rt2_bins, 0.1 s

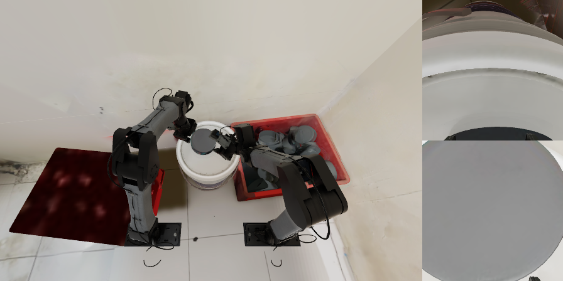R 364 -25 40, 38 65 -66, 89 -46 7, 51. L 409 106 45, -2 -17 -98, 92 -38 5, 51. Camera 52 5 728, 44 0 -90, 0 -100 0

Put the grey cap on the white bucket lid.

0 128 128 126 128 128 127 116 128 128 126 128 128 128 117
